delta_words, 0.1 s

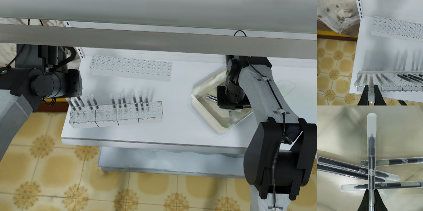R 245 684 347, 14 99 4, 99 -14 -7, 8. L -243 520 335, -5 84 54, 100 1 8, 9. Camera 711, 0 89 46, 100 0 0

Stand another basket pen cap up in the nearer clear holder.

R left 2 near 2 tipleft 1 close 7 L down 15 away 3 tipnear 2 close 8
